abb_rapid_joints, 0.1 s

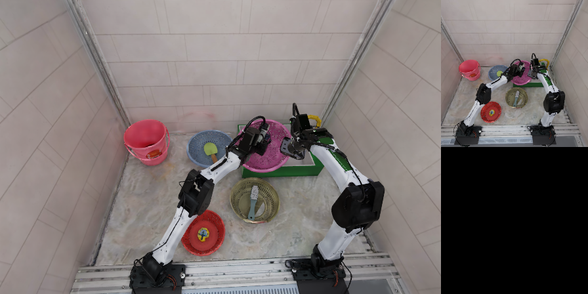R joints 8 101 97 -58 1 30, 428 -245 206, 45 4 -89, 34 92 21, 12. L joints -40 144 128 -7 2 -1, 530 -167 174, 67 -63 -40, 68 73 -2, 26. Camera -126 82 909, 65 -3 -76, -4 -100 1
T_ROB_R: MoveAbsJ [7.9,101.1,96.6,-58.3,0.6,30.5], vmax, fine, tool0;
T_ROB_R: g_MoveTo 11.7;
T_ROB_L: MoveAbsJ [-40.5,143.5,127.5,-7.4,1.7,-0.6], vmax, fine, tool0;
T_ROB_L: g_MoveTo 25.8;

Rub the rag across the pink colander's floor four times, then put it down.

T_ROB_R: MoveAbsJ [8.2,100.9,98.0,-55.9,-1.1,30.2], vmax, fine, tool0;
T_ROB_R: g_MoveTo 0.0;
T_ROB_L: MoveAbsJ [-40.2,143.3,126.1,-6.9,0.9,-0.2], vmax, fine, tool0;
T_ROB_L: g_MoveTo 0.0;
